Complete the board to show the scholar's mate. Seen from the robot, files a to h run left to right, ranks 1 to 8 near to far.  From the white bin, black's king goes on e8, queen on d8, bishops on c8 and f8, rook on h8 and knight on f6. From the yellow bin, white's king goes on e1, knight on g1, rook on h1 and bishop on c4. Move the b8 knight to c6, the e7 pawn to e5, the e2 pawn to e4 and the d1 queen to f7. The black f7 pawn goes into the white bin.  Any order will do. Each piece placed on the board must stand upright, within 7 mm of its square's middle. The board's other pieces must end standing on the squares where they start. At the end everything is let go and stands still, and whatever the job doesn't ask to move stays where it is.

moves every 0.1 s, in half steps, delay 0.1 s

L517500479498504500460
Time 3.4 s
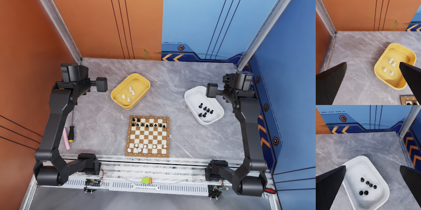C562 R582666364506565576600501492087 L428663372505562578600499494085

L536502458494508502460
L562502425488518503460
L579502402484524503470
L589500391482532505492
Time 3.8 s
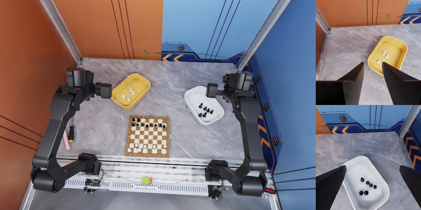C562 R582666364506565576600501492087 L440664359513568572598500482023

L589502389478536505500
L589502389476540507500
L591502389476542509500
L589502389477544511500
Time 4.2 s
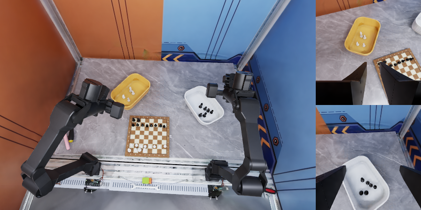C562 R582666364506565576600501492087 L458664336526579555590501456020

L589502389477544513500
L591520395477544515500
L591538401479542517500
L584572424483540519500
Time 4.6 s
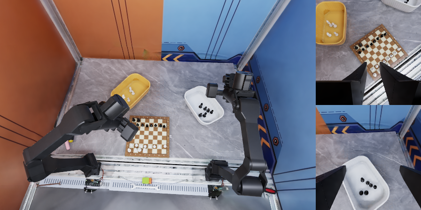C562 R582666364506565576600501492087 L476668315531589533573500431020

L577594442485540519500
L565618469487536517500
L557624485489534515500
L544626504493524512500
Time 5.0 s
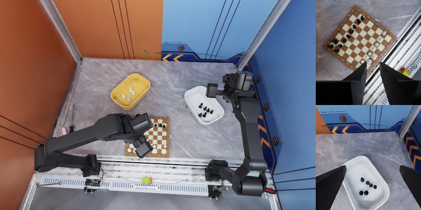C562 R582666364506565576600501492087 L489690307526595516553500415020

L537622510494518508500
L525594511496508504500
L516566507
L508530504
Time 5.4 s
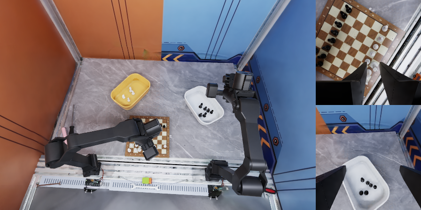C562 R582666364506565576600501492087 L494709309523597512546500411020

L502510502
hold
hold
L500520498
L500540494500502498500
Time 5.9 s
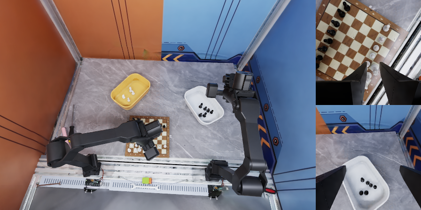C562 R582666364506565576600501492087 L494712309522597512546500411020

L502552494
L504552496
L506546500
L508542502
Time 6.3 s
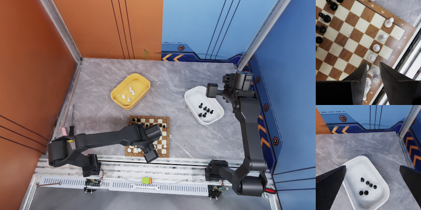C562 R582666364506565576600501492087 L495722308523597512546500411020

L506532504
L504526504
L504514502
L504508500
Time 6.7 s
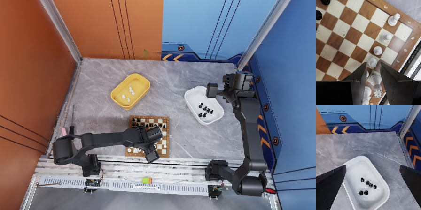C562 R582666364506565576600501492087 L496727308523596512546500411020

L502502500502500498479
L500502502502500498479
L500502502500500500492
L500500500500500500494
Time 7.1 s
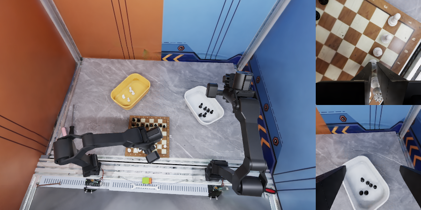C562 R582666364506565576600501492087 L496728308524596512546500411006

L500500500500500500494
L500500500500500500494
hold
L500482504500498500494
L500464510
L502466544500486500494
L502480572500478500494
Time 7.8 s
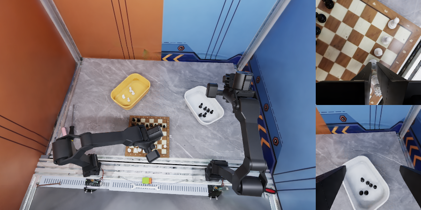C562 R582666364506565576600501492087 L496723311523596513549500413006

L499492568500482500494
L500498550500490500494
L503500522
L500500508
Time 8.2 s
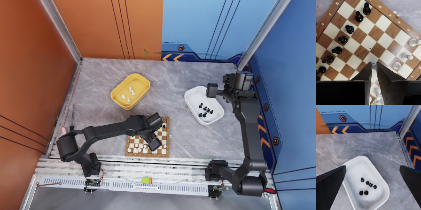C562 R582666364506565576600501492087 L496722322522596515557500418006

hold
hold
hold
L500508500
L500516500
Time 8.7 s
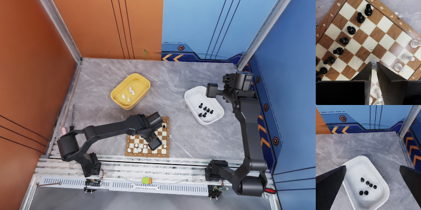C562 R582666364506565576600501492087 L496723322522596515557500418006

L500522500
L500520502
L500516502
L500514500
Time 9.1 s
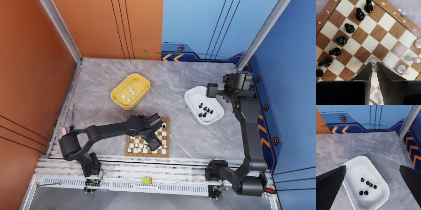C562 R582666364506565576600501492087 L496726322522596515557500418006

L500508500
L500504500
L500504500500500500514
L500502500500500500512
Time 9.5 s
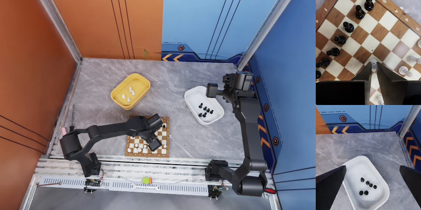C562 R582666364506565576600501492087 L496728322522596515557500418006

L500502500500500500511
hold
hold
hold
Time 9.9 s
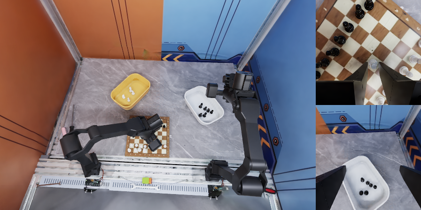C562 R582666364506565576600501492087 L496728322522596515557500418017

hold
L498476500
L498452500500504500500
L477428527502530500500
L454420550502554502500
L434444579504572502500
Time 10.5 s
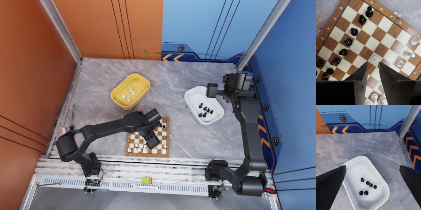C562 R582666364506565576600501492087 L492716327524596511541500409017

L422476592504580502500
L423506594502574502500
L430520590502564502500
L465536552500540502500
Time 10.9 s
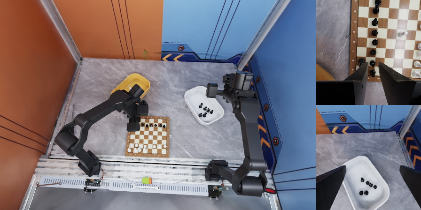C562 R582666364506565576600501492087 L477715345526596498492500400017

L491542524500522500500
L504528504500506500500
L500510502
hold
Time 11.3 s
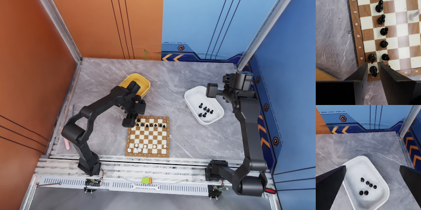C562 R582666364506565576600501492087 L476720348526596495483500402017

hold
hold
L502510500
L506520498
L508522498
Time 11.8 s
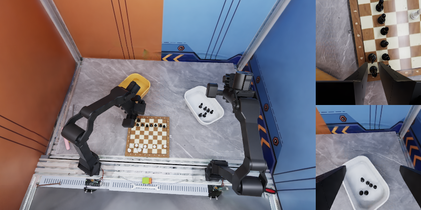C562 R582666364506565576600501492087 L477722348526596496483500402017

L506522500
L504520500
L504516500
L502510500
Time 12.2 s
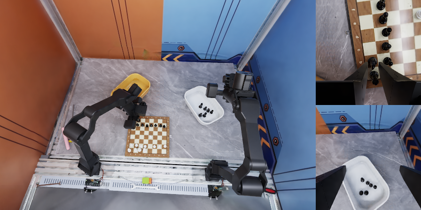C562 R582666364506565576600501492087 L478726348526596496483500402017

L500506500
L500504500500500500482
L500504500500500500482
L502502500500500500494
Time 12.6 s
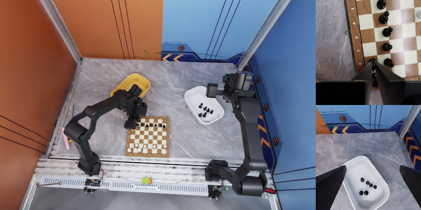C562 R582666364506565576600501492087 L478726348526596496482500402004

hold
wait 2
L498478500500494500496
L498454498500490500496
L504434492500456498496
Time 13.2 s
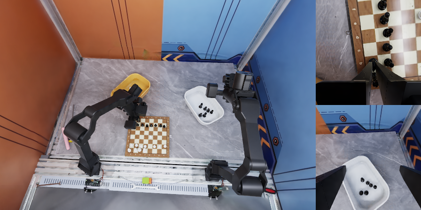C562 R582666364506565576600501492087 L478723348527596497486501401004

L509428484500426496496
L518448467498408496496
L522470455498408496496
L525500449498414498496
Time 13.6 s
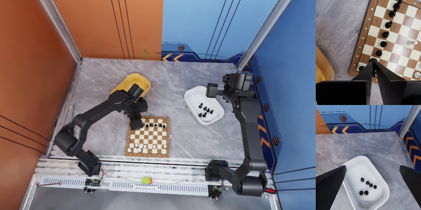C562 R582666364506565576600501492087 L481713341525596511541500409004

L524518451498418498496
L514534469498442498496
L507540488498466498496
L502524498500486498496
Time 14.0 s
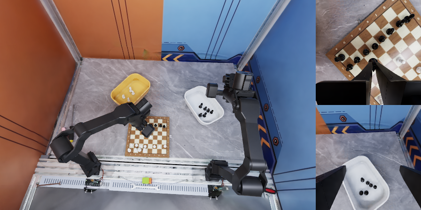C562 R582666364506565576600501492087 L484718335518596520575500434004

L500508500
hold
hold
hold
